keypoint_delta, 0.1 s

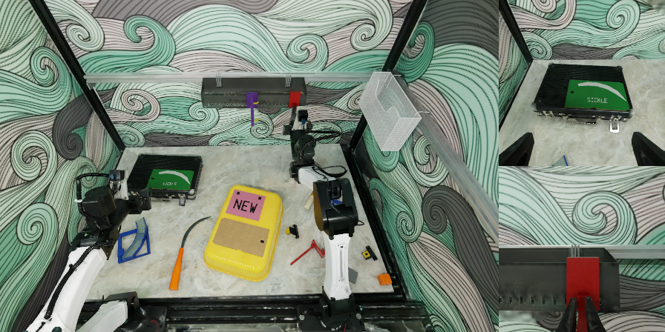R 173 572 757, -5 -42 90, 100 -2 5, 6. L -383 680 461, -1 42 91, 100 1 1, 91. Camera 908, 0 77 64, 100 0 0

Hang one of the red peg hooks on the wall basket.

R500513496507498501496498500 L500500500
